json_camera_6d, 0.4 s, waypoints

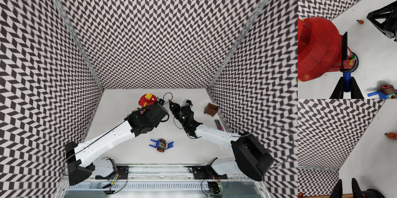R 165 36 751, -31 -58 76, 44 62 65, 17. L 28 90 623, 17 -11 98, 85 52 -9, 12. Camera 797, -1 -63 -78
{"right": {"position": [0.165, 0.036, 0.751], "rotation": [0.846, -0.529, -0.061, 0.436, 0.623, 0.650], "gripper": 0.017}, "left": {"position": [0.028, 0.090, 0.623], "rotation": [0.498, -0.847, -0.186, 0.850, 0.519, -0.090], "gripper": 0.012}}

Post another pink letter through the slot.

{"right": {"position": [0.278, 0.035, 0.823], "rotation": [0.538, -0.810, -0.234, 0.842, 0.501, 0.200], "gripper": 0.025}, "left": {"position": [0.028, 0.090, 0.623], "rotation": [0.498, -0.847, -0.186, 0.850, 0.519, -0.090], "gripper": 0.007}}
